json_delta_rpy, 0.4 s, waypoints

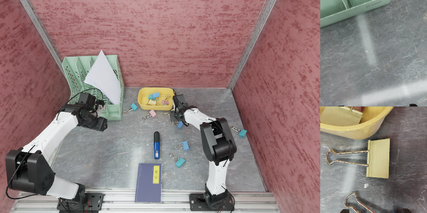R 453 -162 59, 51 11 -85, 22 -98 0, 50. L 328 251 146, 31 -8 -95, -23 -97 1, 60. Camera -117 -64 886, 61 0 -79, 0 -100 0

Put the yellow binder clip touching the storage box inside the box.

{"right": {"position": {"x": 36.2, "y": 3.8, "z": -42.6}, "rotation": {"roll": 0.5, "pitch": -2.8, "yaw": -2.8}}, "left": {"position": {"x": -0.1, "y": 0.0, "z": -0.2}}}
